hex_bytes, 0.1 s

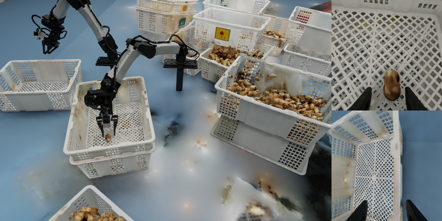R -777 696 1313, -51 75 -42, -7 45 89, 55. L -279 813 711, 8 75 -66, -97 -9 -22, 49. Camera 911, 0 68 73, 100 0 0

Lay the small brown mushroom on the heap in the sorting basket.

8167407B58367B47865C77FB7FB8158037F080C834
